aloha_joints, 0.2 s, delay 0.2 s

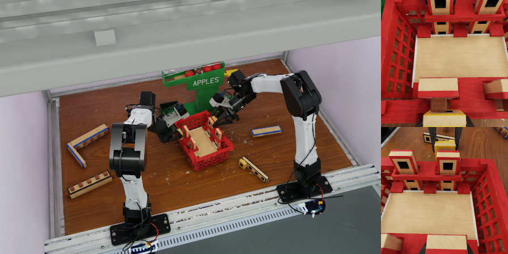R joints 20 111 76 -41 -59 -75, 323 -51 112, -15 84 -51, 98 17 0, 31. L joints -18 89 58 -34 39 53, 292 101 120, 12 -70 -71, -99 -17 0, 31. Camera -598 311 1164, 65 -19 -74, -27 -96 1
[-0.308, 1.549, 1.006, -0.594, 0.680, 0.932, 0.34, 0.344, 1.941, 1.321, -0.723, -1.028, -1.301, 0.34]

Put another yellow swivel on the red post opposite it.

[-0.304, 1.562, 1.036, -0.563, 0.668, 0.933, 0.31, 0.344, 1.941, 1.321, -0.721, -1.028, -1.299, 0.00]
